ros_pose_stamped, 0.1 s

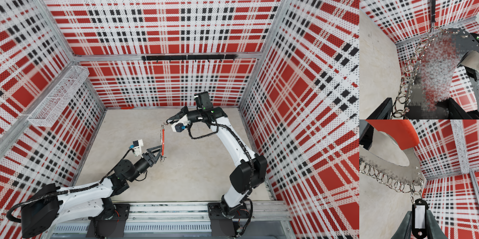R 338 -27 337, 12 91 -40, 48 30 83, 21. L 231 33 242, 69 -72 6, -26 -17 95, 71. Camera -121 -71 894, 64 1 -77, 0 -100 -2
right_pose: {position: {x: 0.3380, y: -0.0265, z: 0.3367}, orientation: {x: -0.239, y: -0.800, z: -0.543, w: 0.085}}
right_gripper: {position: 0.0210}
left_pose: {position: {x: 0.2312, y: 0.0327, z: 0.2423}, orientation: {x: 0.668, y: 0.153, z: 0.376, w: 0.624}}
left_gripper: {position: 0.0712}

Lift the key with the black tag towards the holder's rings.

right_pose: {position: {x: 0.3389, y: -0.0274, z: 0.3385}, orientation: {x: -0.241, y: -0.800, z: -0.544, w: 0.079}}
right_gripper: {position: 0.0043}
left_pose: {position: {x: 0.2327, y: 0.0340, z: 0.2439}, orientation: {x: 0.665, y: 0.157, z: 0.379, w: 0.625}}
left_gripper: {position: 0.0397}
